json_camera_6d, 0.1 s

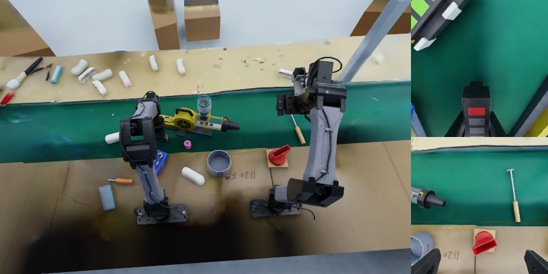R 302 -107 819, -2 -2 100, 100 -5 2, 92. L -218 -1 1104, 0 48 88, -5 -88 48, 23. Camera 982, -2 -48 -88
{"right": {"position": [0.302, -0.107, 0.819], "rotation": [-0.050, -0.998, -0.026, 0.999, -0.050, 0.020], "gripper": 0.092}, "left": {"position": [-0.218, -0.001, 1.104], "rotation": [-0.999, 0.044, -0.024, -0.050, -0.876, 0.480], "gripper": 0.023}}

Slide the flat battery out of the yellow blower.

{"right": {"position": [0.302, -0.107, 0.819], "rotation": [-0.050, -0.998, -0.026, 0.999, -0.050, 0.020], "gripper": 0.092}, "left": {"position": [-0.216, 0.004, 1.121], "rotation": [-0.999, 0.047, -0.017, -0.050, -0.875, 0.482], "gripper": 0.012}}
